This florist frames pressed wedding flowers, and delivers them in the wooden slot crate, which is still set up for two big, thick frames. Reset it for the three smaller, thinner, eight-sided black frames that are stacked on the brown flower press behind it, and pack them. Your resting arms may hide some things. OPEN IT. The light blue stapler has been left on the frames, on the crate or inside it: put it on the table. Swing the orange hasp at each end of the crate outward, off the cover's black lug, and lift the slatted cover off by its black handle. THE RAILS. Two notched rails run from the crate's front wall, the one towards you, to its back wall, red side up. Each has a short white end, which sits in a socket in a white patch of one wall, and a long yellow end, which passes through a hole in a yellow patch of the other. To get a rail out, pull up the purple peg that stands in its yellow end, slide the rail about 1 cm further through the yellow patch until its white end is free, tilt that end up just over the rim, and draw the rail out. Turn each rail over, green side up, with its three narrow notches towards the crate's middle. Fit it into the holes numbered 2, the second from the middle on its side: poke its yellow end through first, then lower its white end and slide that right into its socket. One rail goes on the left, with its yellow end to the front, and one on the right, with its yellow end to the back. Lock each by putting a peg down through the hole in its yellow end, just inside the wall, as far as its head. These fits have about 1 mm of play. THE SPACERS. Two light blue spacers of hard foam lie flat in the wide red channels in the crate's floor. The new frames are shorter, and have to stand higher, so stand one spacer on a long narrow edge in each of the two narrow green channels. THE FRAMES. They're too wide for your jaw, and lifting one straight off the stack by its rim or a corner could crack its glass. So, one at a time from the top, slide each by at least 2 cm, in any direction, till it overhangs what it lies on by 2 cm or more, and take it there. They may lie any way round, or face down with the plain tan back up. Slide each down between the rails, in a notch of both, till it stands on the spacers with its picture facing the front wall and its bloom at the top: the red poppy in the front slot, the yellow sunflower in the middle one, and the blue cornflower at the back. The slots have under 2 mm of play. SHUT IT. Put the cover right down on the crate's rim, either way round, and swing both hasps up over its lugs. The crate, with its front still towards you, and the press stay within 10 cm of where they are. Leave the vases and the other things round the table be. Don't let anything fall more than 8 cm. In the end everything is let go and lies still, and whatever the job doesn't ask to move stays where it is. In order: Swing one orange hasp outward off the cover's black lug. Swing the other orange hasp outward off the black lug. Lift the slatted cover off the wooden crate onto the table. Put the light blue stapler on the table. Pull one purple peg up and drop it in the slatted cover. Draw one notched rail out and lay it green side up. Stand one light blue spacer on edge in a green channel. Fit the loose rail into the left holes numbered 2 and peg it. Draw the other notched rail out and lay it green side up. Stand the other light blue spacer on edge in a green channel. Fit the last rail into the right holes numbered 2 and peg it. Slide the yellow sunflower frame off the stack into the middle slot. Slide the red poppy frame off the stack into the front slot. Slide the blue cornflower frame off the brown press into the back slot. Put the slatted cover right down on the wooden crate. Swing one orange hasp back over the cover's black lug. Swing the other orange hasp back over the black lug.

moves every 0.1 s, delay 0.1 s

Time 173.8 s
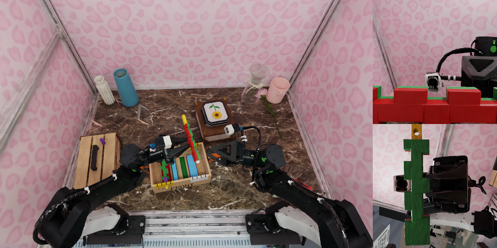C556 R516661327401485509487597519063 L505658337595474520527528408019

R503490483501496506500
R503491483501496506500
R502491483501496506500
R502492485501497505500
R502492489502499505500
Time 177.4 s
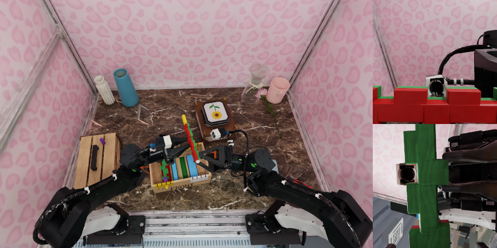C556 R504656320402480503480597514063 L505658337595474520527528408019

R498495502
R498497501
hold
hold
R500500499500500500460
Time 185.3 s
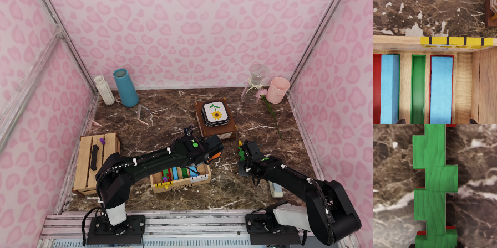C556 R564735340503594535600498499029 L502706342493590543599500515051

R500501497
hold
hold
hold
hold
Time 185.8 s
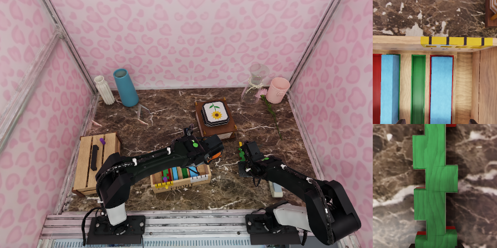C556 R564735339503594533600497499029 L502706342493590543599500515051

hold
R499500500500500500516
R499500500500500500516
R499500500500500500514
R500500501
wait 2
R501484501 L500510505
R502469500 L500521509
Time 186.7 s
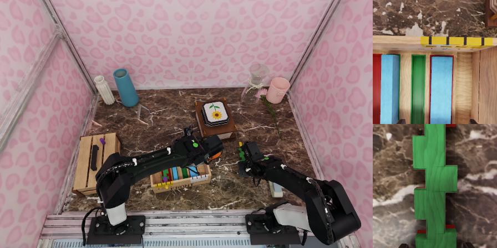C556 R564736339504594533600497499044 L502706342493590543599500515051

R501462502 L499526511
R502455503 L497533512
R505456498 L496534515
R506462495 L497530514
R506460494 L499531514
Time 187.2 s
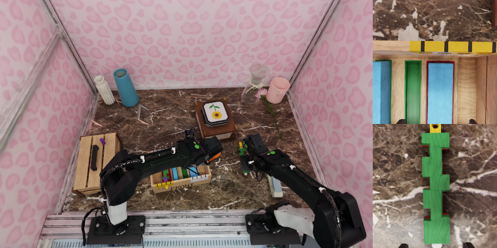C556 R564721341503594535600498498044 L502716345492590543599502515051

R506461493 L499530513
R505462494 L499530513
R504473495 L498522509
R504478494 L498518508
R504480494 L498516506
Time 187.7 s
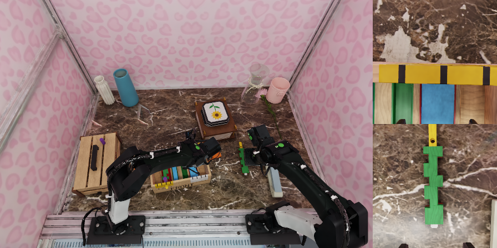C556 R566709340504594533600496498044 L503725350492589544599501515051

R503477497 L496518506
R501477499 L495519505
R501481498 L494517504
R501484498 L495515503
R501485499 L495514503
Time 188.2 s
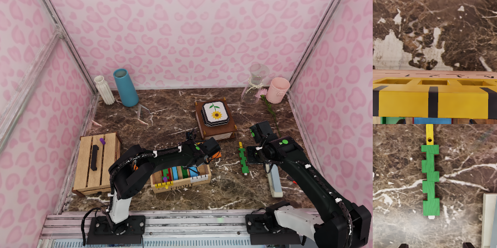C556 R566703339505595532600496498044 L503729352493589545599500515051

R501484500 L495514502
R501484500 L494514502
R500487500 L494513501497500500500
R500490500 L494511501
R499493500 L495509500
